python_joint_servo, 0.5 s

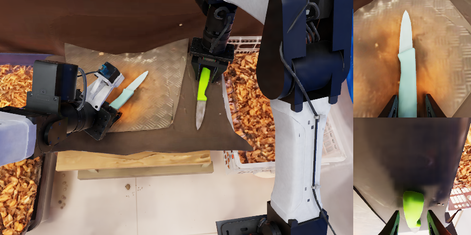R joints 7 137 111 -80 -6 26, 391 -164 26, -27 7 -96, -33 -94 2, 40. L joints -17 92 34 2 17 21, 316 81 26, 43 -44 -78, -70 -72 2, 40. Camera 52 -2 563, 39 -12 -91, -13 -99 7
right.servo_j([0.127, 2.384, 1.945, -1.395, -0.107, 0.450])
right.gripper.move(0.040)
left.servo_j([-0.297, 1.606, 0.600, 0.042, 0.302, 0.365])
left.gripper.move(0.040)

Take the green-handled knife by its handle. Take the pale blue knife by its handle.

right.servo_j([0.127, 2.386, 1.925, -1.368, -0.107, 0.449])
left.servo_j([-0.291, 1.606, 0.600, 0.055, 0.302, 0.369])
